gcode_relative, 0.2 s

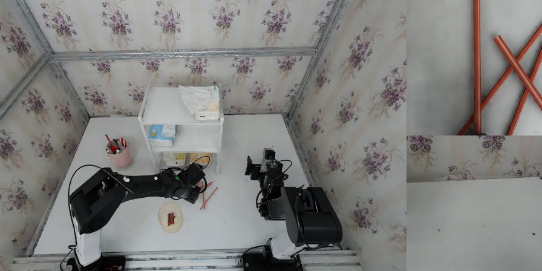R 367 -313 126, 98 -3 -19, -4 -100 -4, 93. L 275 -21 18, 34 -19 -92, -51 -86 -1, 3. Camera -128 -65 875, 64 -1 -77, -2 -100 0

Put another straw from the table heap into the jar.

T2 G91 G1 X-2.8 Y2.6 Z1.6 A0.7 B0.8 C0.0 S1.2
